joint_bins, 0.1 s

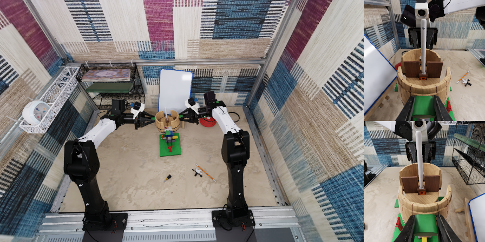R joints 9 128 118 -50 -77 -60, 459 -69 230, -5 98 -20, 100 4 -1, 26. L joints -7 114 91 -18 76 41, 442 88 238, 6 -99 -16, -100 -6 -1, 26. Camera -107 -65 902, 62 -1 -78, -2 -100 -1

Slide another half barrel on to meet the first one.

128 129 130 125 128 126 0 128 128 128 128 128 128 0
